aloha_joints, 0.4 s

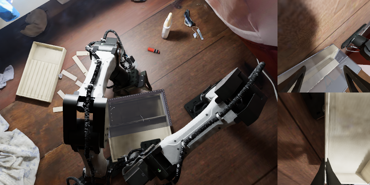R joints 97 99 70 -58 0 31, -41 60 66, -1 4 -100, 92 -39 -2, 3. L joints -40 119 83 -74 39 -1, 172 -31 59, -61 -31 -73, -32 -75 58, 93. Camera 46 56 856, 15 -10 -98, -56 -83 0
[-0.702, 2.083, 1.457, -1.296, 0.676, -0.024, 0.99, 1.700, 1.730, 1.215, -1.019, 0.000, 0.536, 0.03]

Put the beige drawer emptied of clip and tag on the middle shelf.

[-0.702, 2.083, 1.457, -1.295, 0.676, -0.024, 1.00, 1.662, 1.677, 1.142, -1.007, 0.023, 0.498, 0.00]
